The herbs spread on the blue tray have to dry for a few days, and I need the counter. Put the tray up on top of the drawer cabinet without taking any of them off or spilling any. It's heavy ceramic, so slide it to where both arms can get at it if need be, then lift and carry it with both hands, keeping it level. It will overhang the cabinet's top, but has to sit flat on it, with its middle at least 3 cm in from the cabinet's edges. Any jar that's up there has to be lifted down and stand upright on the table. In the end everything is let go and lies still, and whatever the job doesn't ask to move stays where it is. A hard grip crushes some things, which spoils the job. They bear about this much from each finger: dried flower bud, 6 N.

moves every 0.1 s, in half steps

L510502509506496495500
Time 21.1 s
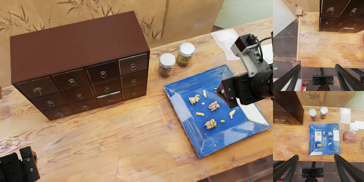C563 R562625316483587545594500535092 L432627268485589544593498536092

L518506518509492492500
L546518534517488484492
L575522549526486476492
L611530563532486468487
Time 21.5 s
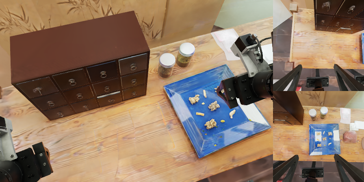C563 R562625316483587545594500535092 L437632271490589544592492538085

L628530575540482462491
L643534583542484454487
L646534586544482450491
L645526590547482447487
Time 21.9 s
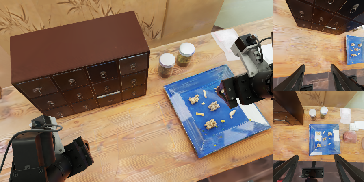C563 R562625316483587545594500535092 L463645281507583555587468538067

L648522593547482445491
L648514593549484445487
L648508593550484444491
L648504595550484442487
